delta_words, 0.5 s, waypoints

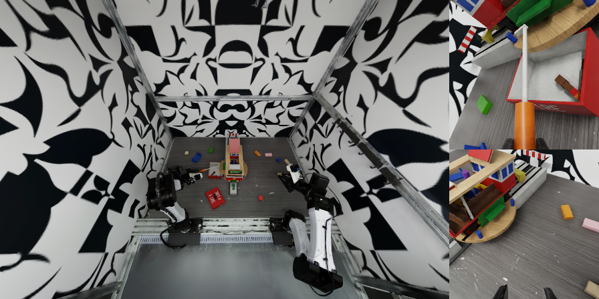R 335 664 334, -48 45 75, 84 0 54, 25. L -172 822 447, 75 31 59, 24 70 -67, 15. Camera 904, 1 78 62, 100 -1 0

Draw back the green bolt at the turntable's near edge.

R right 0 tipaway 0 close 1 L right 11 down 8 near 2 tipnear 1 tipleft 5 close 15
